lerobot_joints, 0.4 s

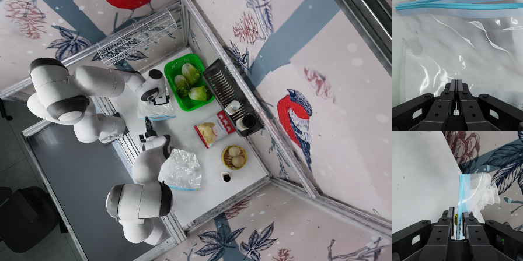R joints 26 26 30 -144 153 125 63, 226 214 79, 15 94 -31, 44 22 87, 10. L joints -17 7 13 -152 -17 146 75, 368 272 45, -21 -12 -97, -94 31 16, 1. Camera 430 -113 1177, 4 8 -100, 86 -51 0
{"right_j1.pos": 25.8, "right_j2.pos": 26.2, "right_j3.pos": 29.7, "right_j4.pos": -144.0, "right_j5.pos": 153.2, "right_j6.pos": 125.4, "right_j7.pos": 62.8, "right_grip.pos": 11, "left_j1.pos": -16.5, "left_j2.pos": 7.3, "left_j3.pos": 13.2, "left_j4.pos": -151.5, "left_j5.pos": -16.9, "left_j6.pos": 145.9, "left_j7.pos": 74.5, "left_grip.pos": 1}

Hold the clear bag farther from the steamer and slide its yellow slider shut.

{"right_j1.pos": 26.2, "right_j2.pos": 25.6, "right_j3.pos": 30.7, "right_j4.pos": -144.5, "right_j5.pos": 154.6, "right_j6.pos": 125.3, "right_j7.pos": 62.3, "right_grip.pos": 0, "left_j1.pos": -16.4, "left_j2.pos": 8.1, "left_j3.pos": 13.2, "left_j4.pos": -151.8, "left_j5.pos": -17.0, "left_j6.pos": 146.5, "left_j7.pos": 74.8, "left_grip.pos": 0}
